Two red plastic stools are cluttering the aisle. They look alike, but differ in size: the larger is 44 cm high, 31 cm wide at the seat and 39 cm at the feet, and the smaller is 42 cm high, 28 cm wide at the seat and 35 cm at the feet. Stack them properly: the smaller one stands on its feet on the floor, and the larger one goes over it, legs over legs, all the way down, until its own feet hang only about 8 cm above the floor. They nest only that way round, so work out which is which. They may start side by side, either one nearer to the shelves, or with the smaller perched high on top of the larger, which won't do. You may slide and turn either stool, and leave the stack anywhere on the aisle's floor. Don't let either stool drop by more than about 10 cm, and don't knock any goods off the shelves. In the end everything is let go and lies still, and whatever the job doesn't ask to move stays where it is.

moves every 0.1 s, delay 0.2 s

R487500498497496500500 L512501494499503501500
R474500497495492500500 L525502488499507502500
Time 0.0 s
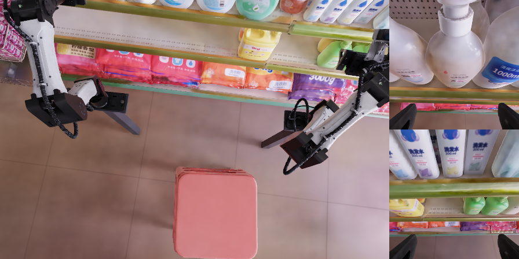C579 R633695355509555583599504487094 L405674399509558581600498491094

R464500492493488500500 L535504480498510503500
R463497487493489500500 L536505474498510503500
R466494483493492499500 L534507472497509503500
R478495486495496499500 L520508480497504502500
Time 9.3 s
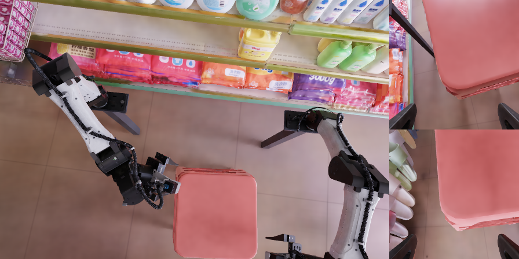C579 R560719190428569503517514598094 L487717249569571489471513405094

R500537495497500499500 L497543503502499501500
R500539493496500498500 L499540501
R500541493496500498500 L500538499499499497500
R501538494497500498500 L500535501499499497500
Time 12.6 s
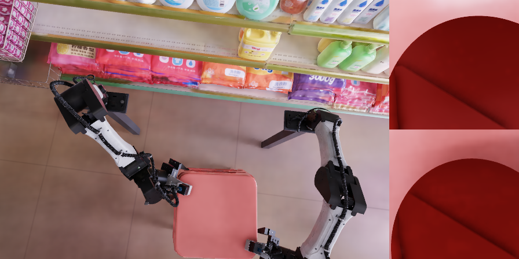C579 R551746191429569512529514595094 L495745248570571490471515406094

R503501499 L499501502
R503501499 L499501501
R503501500 L499501501
R503501500 L499501502
R503501500 L499501501
R503501500
R503501500 L499501501
R503501500
R503501500500500497460 L499501501501500500460
R503501500500500497460 L499501501501500500460
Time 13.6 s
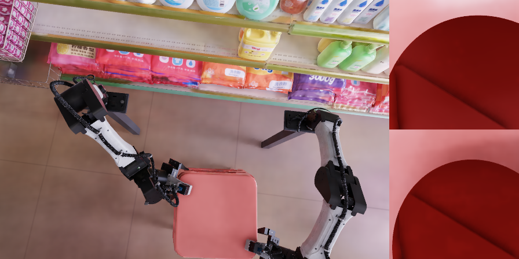C579 R551746191429569512529514595094 L495745248570571490471515405094

R503502501500500497460 L499501499501502500460
R502502502501500498460 L498502497499501501460
R502502502501500498460 L498502497499501501460
R502501502501500498460 L498501498499501501460
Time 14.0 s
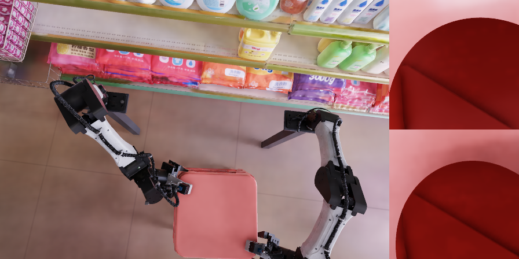C579 R551746191428569511529515595073 L495745249570571492472517405075

R502501502 L498501498
R502501502 L498501498
R502501502 L498501498
R502501502 L499501499
R502501502
R502501502
R502501502 L499501499
R502501502 L499501499
R502501502 L499501499
R502501502 L499501499
R502501502 L499501499
R502501502 L499501499
R501501502 L499501499
R501501502 L499501499
R502501502
R501501502 L499501499
R501501502
R502501502
R501501502
R501501502
R501501502
R501500501
R501501502
R501501502
R501501502
R501493502 L499493500
R500485503 L499485501
R499470503499500501490 L498470502
R498455504498500502490 L497455504498500502490
R497437508498500502490 L496437506497500501490
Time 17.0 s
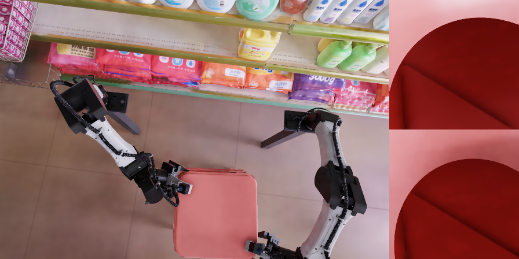C579 R551746191429570511529515595073 L495745249570571492472517405075

R496420510497499502490 L495422509496499501490
R497430508497499502490 L495435506496499501490
R496431509496499502490 L495437507495499501490
R495432509495499502490 L494441509494499501490
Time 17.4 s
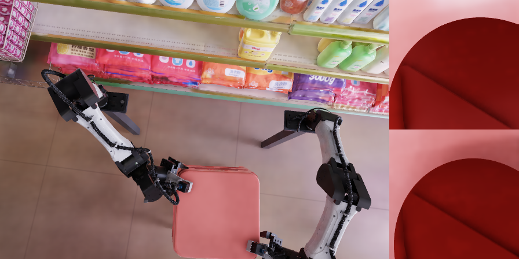C579 R551734194429569512529514595073 L495731252570571492471518406075

R493428514495499502490 L493436513493499500490
R492420518493499502490 L491431516492499500490
R491425526493498502490 L489436522492498500490
R491433533494498502490 L488444528492498500490
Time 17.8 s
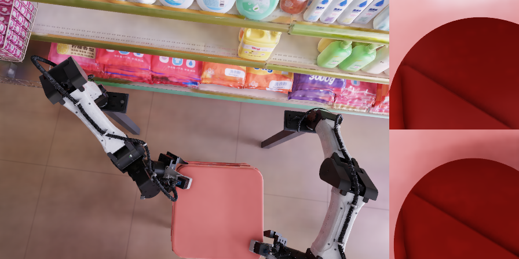C579 R550722197429570512530514594073 L495720256570571492471518406075

R490448533495498502490 L488455529494498501490
R487463536496499502490 L485467534495499501490
R484474539496499503490 L483479538496499502490
R482480541496499503490 L482484540496500502490
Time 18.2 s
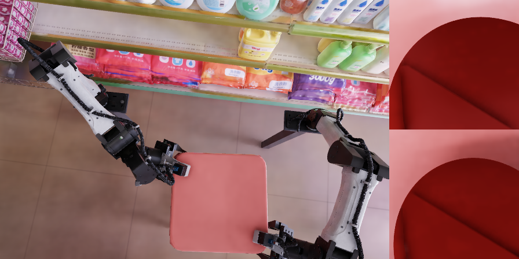C579 R550708207430571509529516595073 L494708265571570491473516405075

R482480541495499503490 L482485540494500502490
R481479540494499503490 L481487539493500502490
R481481540494499503490 L481489539493500502490
R482484540495499503490 L482490539494499502490
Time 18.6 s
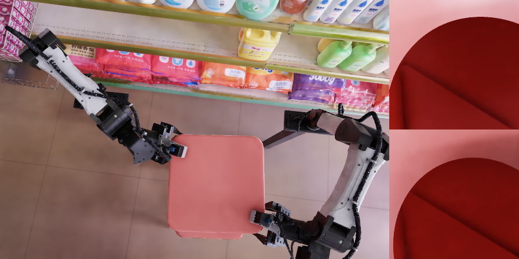C579 R547706222430571510528514595073 L491706279571570492473517405075

R483486541496499503490 L482491539495499502490
R483488541496499503490 L482492539496499502490
R482489542497499503490 L482493540496499502490
R482490543497499502490 L482494541496499502490
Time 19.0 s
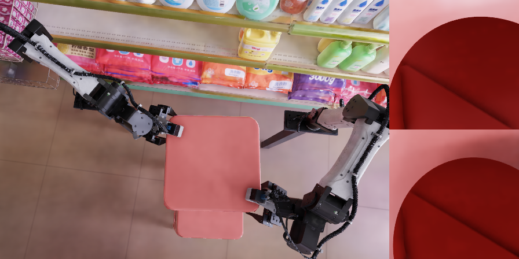C579 R544705236430571509528516595073 L488705293572569492473516405075

R482492542498499502490 L482494540497499502490
R482493543 L482495540497499502490
R483495544 L482495541
R483497544 L482496541
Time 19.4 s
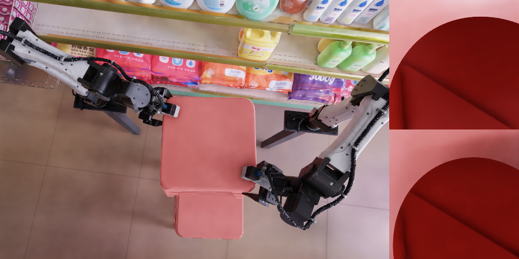C579 R542703250430571508528517594073 L485704307572569490474514405075

R483498545 L482496540499499502490
R483499545501498502490 L482497540
R484500544502498502490 L482497539
R484501545502498502490 L483497540
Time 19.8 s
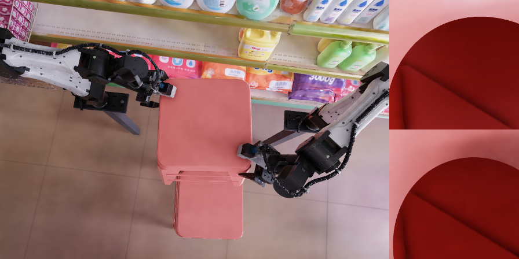C579 R539702264430571506528519594073 L482704321571569489474512404075

R484502542503498502490 L484496537501499502490
R485503538504498502490 L485496533
R488503526504499502490 L489495521
R490503522504499502490 L490493518
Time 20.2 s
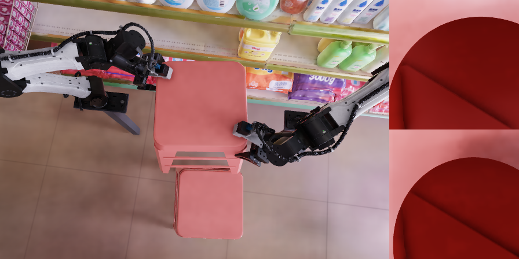C579 R536701278430572504527521594073 L479705334572569489474511404075

R491503521505499502490 L491492517502498501490
R491503522505499502490 L492490518503498501490
R491503521506499502490 L493489516504499501490
R492502518506499502490 L494488514504499501490
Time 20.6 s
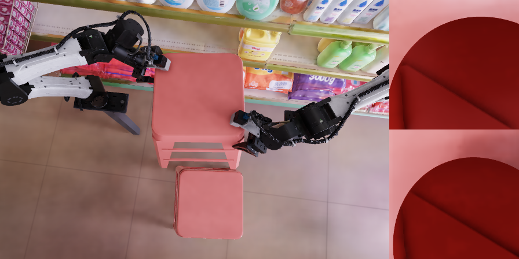C579 R535701283431572503527522594073 L478706340572568488475510404075

R492502516507499502490 L494487513504498501490
R493502516507499502490 L494486512504498501490
R493502516507499502490 L494485512505498501490
R493502516507499502490 L494485513505498501490
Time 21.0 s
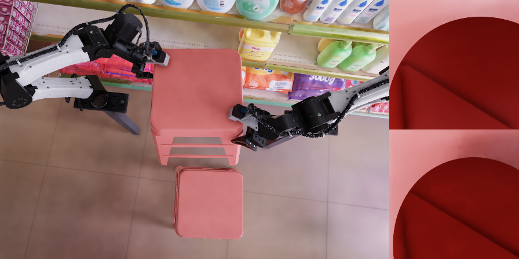C579 R534701286431572503527523594073 L477706343572568487475509404075

R494502514507499502490 L495485511505498502490
R494503511507499503490 L496485508505498502490
R495503509507499503490 L497485506505498502490
R495503508507499502490 L496486505505498501490
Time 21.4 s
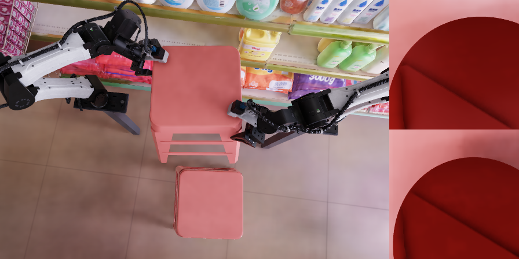C579 R534701289431572502527523594073 L476706345572568487475509404075

R495503508508499502490 L497485506505498501490
R495503508508499502490 L497485505505498501490
R495503508507500502490 L497486505505498501490
R496503507507500501490 L498490504504499500490
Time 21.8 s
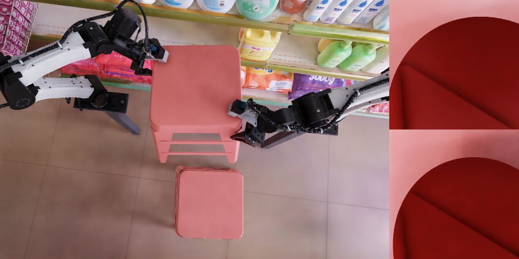C579 R533701289430571502527523594073 L476705345571569488475509404075

R497503507507500500490 L499492504504499500490
R497503507506500500490 L500491504504499499490
R497503506506500500490 L500492504504499499490
R497503505505500500490 L500494503503499499490
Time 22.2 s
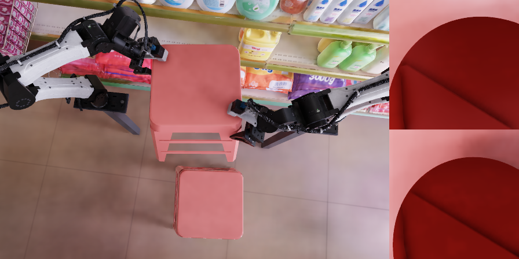C579 R533701289430571503526522594073 L476704346571570489475510404075

R497503505505500500490 L500494503503499499490
R497512506505500500490 L500502504503499499490
R496520506505500500490 L500512504
R496533506504501500490 L499527505502500500490
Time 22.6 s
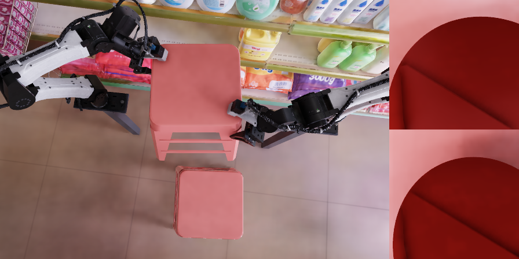C579 R533702290429571504526521594073 L475704346571570489475511404075

R496542506503501500490 L499538506
R496535505503501500490 L500532506
R496536505503501500490 L500533506501501499490
R497538505503502499490 L500536506501502499490
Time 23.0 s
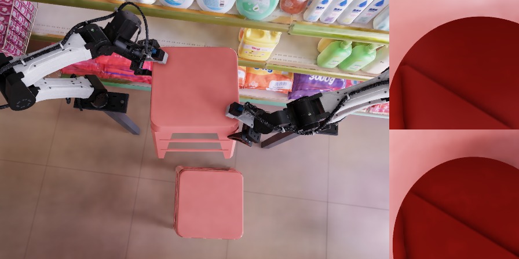C579 R532712291429570505526519595073 L474713347570571491475513404075

R498533504 L500532506
R498536505 L500534505501502499490
R499539505 L500537506502501499490
R500534504 L500533504
